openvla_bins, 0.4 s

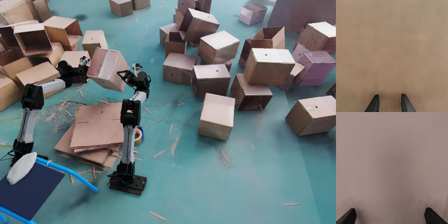R -306 -236 1260, -92 -35 19, 11 24 97, 84. L -488 -272 1288, 100 -6 -7, -8 -24 -97, 28. Camera 1079, 1 -65 -76

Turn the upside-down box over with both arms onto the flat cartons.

122 153 103 180 142 106 224 119 151 103 185 134 134 77
